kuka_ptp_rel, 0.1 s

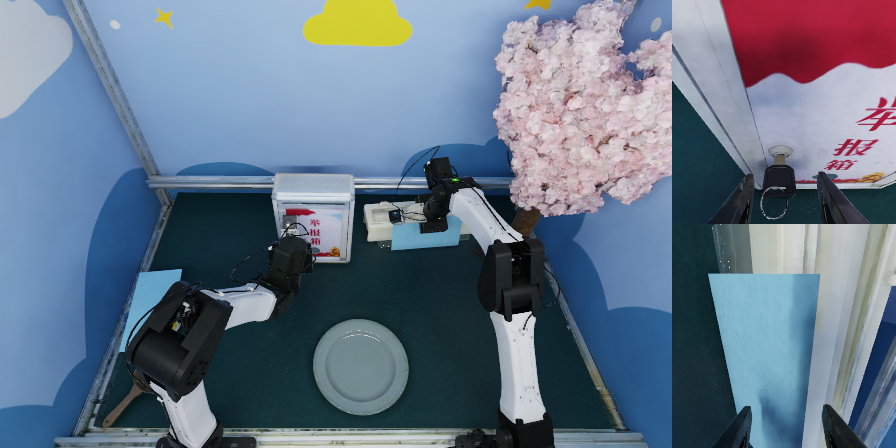R joints 10 137 125 -53 2 -86, 562 -211 94, 42 5 -91, 90 10 42, 50. L joints -27 101 49 27 -25 -11, 453 147 133, 92 -1 -39, -1 -100 -1, 46. Camera -125 56 895, 64 -2 -76, -1 -100 1

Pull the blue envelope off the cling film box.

R: PTP_REL {A1 0.01, A2 0.06, A3 0.08, A4 0.02, A5 -0.02, A6 -0.01}
R: GRIP(49.4)
L: PTP_REL {A1 -0.03, A2 -0.04, A3 0.01, A4 -0.08, A5 -0.02, A6 -0.02}
L: GRIP(45.5)
